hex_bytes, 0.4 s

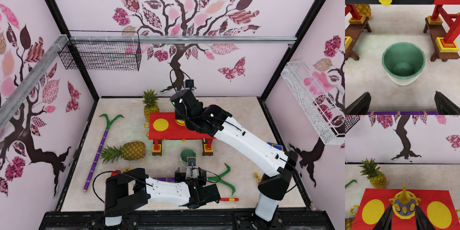R 56 531 494, -7 49 87, 100 2 7, 32. L 81 801 324, -1 50 87, 100 -1 1, 91. Camera 880, 0 77 63, 100 0 0

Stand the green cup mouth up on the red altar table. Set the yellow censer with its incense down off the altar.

80780189F800800800A5E7FE81292D7FB7FF7FB000
